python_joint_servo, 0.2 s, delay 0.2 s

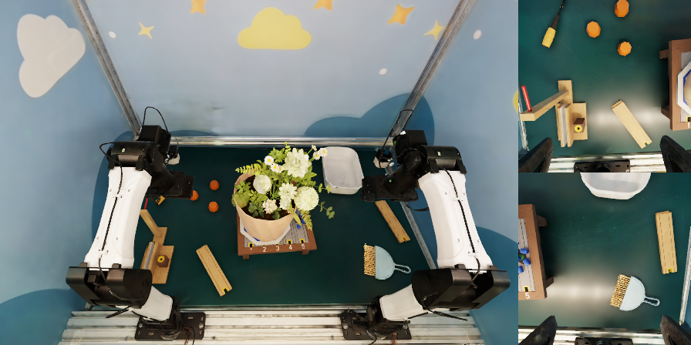R joints -2 87 103 -89 -2 -3, 296 -311 278, 28 2 -96, 3 -100 -1, 92. L joints -1 88 106 -90 1 -1, 297 297 282, 29 -3 -96, -2 -100 2, 92. Camera -125 58 890, 64 -1 -77, 0 -100 2
right.servo_j([-0.038, 1.524, 1.805, -1.561, -0.043, -0.061])
right.gripper.move(0.092)
left.servo_j([-0.020, 1.544, 1.847, -1.574, 0.020, -0.015])
left.gripper.move(0.092)

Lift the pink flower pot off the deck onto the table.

right.servo_j([-0.070, 1.330, 1.517, -1.289, -0.326, -0.257])
left.servo_j([0.057, 1.342, 1.537, -1.285, 0.314, 0.233])
